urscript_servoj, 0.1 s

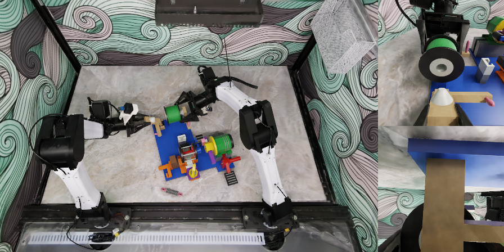R joints 24 142 115 -49 -59 104, 413 33 85, -21 83 -51, -96 -28 -6, 83. L joints 5 112 46 20 72 44, 372 169 87, 28 -94 -22, -96 -29 0, 30. Camera -90 0 890, 48 -1 -88, 0 -100 1
servoj([0.4129, 2.4744, 2.0036, -0.8500, -1.0214, 1.8085]) # right
rq_move(28) # right
servoj([0.0878, 1.9633, 0.8093, 0.3489, 1.2617, 0.7698]) # left
rq_move(174) # left

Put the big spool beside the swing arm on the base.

servoj([0.4007, 2.4784, 2.0083, -0.8823, -1.0210, 1.7830]) # right
rq_move(140) # right
servoj([0.0889, 1.9739, 0.8050, 0.3254, 1.2361, 0.7748]) # left
rq_move(254) # left
